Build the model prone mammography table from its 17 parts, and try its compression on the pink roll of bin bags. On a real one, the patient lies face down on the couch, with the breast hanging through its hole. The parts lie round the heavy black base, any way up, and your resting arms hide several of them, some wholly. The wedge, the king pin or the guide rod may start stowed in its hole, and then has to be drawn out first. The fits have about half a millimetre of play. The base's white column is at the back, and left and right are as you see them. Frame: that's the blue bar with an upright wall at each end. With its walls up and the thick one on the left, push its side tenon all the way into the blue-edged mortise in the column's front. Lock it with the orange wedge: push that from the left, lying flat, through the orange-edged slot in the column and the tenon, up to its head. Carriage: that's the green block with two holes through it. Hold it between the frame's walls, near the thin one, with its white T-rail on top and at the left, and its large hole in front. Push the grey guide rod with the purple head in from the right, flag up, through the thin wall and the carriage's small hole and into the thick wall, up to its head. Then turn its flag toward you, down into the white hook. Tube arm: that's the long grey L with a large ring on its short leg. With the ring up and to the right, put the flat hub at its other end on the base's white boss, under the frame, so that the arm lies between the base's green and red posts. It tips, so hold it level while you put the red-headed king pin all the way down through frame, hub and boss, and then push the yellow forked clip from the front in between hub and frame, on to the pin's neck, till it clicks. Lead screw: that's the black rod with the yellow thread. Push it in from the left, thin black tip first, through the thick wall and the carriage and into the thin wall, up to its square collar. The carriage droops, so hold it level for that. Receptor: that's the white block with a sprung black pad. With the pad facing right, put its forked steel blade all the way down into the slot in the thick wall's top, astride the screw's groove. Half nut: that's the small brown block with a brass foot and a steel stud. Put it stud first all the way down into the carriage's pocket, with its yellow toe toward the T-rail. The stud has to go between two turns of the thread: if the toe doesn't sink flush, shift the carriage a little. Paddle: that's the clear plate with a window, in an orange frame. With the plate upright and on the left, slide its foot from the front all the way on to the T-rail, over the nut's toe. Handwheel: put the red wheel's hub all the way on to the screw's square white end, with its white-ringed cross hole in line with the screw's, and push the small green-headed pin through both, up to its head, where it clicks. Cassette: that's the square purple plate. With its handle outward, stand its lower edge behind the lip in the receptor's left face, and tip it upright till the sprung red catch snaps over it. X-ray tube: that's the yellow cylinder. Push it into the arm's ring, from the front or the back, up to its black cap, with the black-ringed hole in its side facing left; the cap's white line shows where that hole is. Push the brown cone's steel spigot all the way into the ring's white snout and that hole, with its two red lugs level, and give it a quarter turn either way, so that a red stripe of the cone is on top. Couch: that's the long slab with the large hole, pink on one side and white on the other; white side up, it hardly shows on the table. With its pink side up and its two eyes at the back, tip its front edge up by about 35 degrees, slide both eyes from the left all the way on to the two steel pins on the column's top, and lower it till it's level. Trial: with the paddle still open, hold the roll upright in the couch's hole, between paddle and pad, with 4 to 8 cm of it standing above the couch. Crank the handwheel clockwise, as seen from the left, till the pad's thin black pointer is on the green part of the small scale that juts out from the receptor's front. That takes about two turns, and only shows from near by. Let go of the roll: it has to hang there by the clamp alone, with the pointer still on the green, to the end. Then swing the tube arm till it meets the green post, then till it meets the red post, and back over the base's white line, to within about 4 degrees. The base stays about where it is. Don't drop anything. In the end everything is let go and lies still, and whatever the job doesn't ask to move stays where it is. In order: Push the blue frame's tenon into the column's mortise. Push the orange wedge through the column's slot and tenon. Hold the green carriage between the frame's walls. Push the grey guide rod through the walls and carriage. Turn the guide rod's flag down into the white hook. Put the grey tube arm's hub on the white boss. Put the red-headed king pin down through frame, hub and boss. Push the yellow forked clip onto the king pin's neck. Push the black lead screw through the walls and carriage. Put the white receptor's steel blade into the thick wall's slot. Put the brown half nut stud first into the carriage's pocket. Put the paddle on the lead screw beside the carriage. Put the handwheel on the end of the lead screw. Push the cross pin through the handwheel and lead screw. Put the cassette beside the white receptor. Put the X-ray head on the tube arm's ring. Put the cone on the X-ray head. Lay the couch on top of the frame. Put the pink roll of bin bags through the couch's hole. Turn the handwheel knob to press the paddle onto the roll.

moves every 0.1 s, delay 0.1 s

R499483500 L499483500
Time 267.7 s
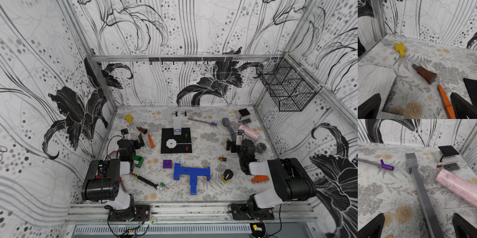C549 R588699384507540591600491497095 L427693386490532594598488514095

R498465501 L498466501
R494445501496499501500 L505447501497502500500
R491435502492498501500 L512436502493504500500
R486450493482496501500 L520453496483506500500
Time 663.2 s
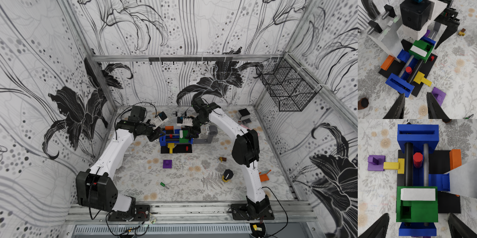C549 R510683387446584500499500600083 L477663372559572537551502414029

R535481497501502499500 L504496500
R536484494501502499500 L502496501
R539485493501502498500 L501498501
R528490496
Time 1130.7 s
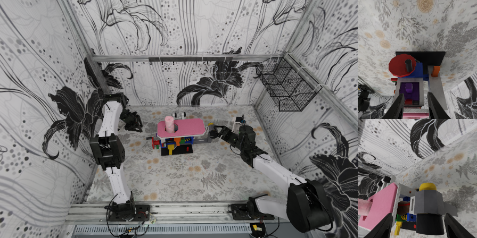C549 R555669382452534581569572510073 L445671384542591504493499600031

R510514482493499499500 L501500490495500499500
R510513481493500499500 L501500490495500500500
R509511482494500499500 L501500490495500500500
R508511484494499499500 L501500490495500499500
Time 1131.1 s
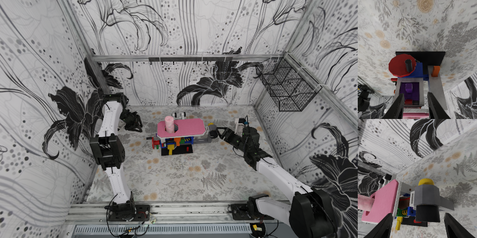C549 R557667378452535580569572509073 L445671384542591504493499600031

R508513485494499499500 L501500490495500499500
R508513485494500499500 L502500490495500499500
R508513485494500499500 L502500489495500500500
R506512487495500500500 L502500489495500500500
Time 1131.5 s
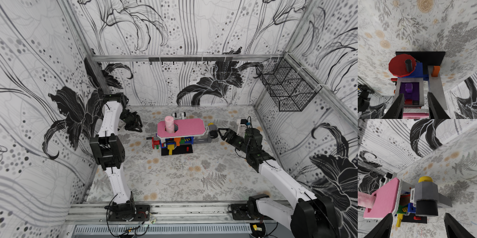C549 R559666376452536580569572509073 L445671384542591504493499600031

R505514490495500500500 L501500490495500499500
R504515492494499499500 L501500490495499499500
R503515493494499499500 L501500490495500499500
R503513493495500500500 L501500490495500500500
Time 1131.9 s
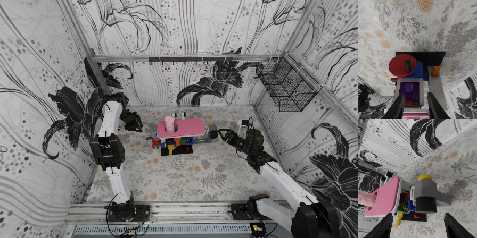C549 R559667374452536580569572509073 L445671384542591504493499600031

R503511494496500500500 L501500490495500500500
R503510495496500500500 L501500490495500499500
R502507496 L501500490495499499500
R500504498 L501500490495500499500
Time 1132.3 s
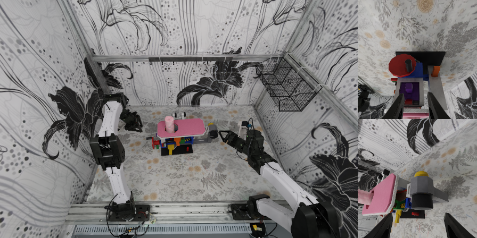C549 R560669373452539579569572507073 L445671384542591504493499600031

R500502499 L501500490495500500500
L501500490495500500500
L501500490495500500500
L501500490495500499500
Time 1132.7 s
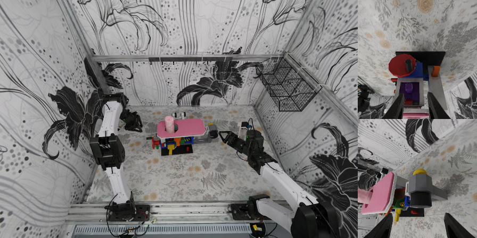C549 R560670373452540578569572506073 L445671384542591504493499600031

L501500490495500499500
L502500490495500499500
L501500490495500500500
L502500489495500500500
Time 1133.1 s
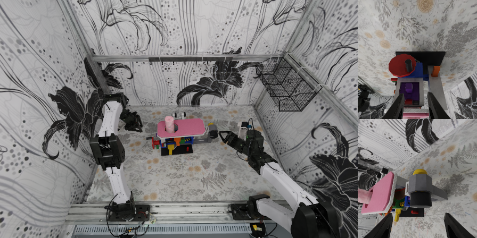C549 R560670373452540578569572506073 L445671384542591504493499600031

L501500490495500499500
L501499490495499499500
L501499490495499499500
L501500489495500500500
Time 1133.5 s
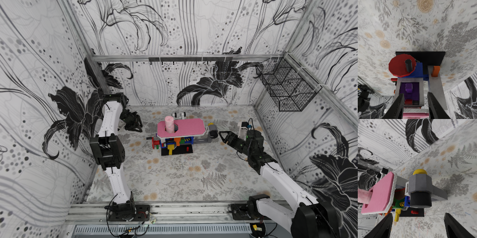C549 R560670373452540578569572506073 L445671384542591504493499600031

L502500490495500500500
L502500490495500499500
L501499490495500499500
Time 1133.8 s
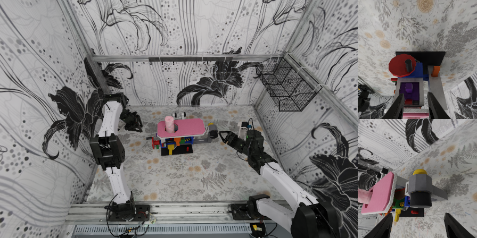C549 R560670373452540578569572506073 L445671384542591504493499600031

done
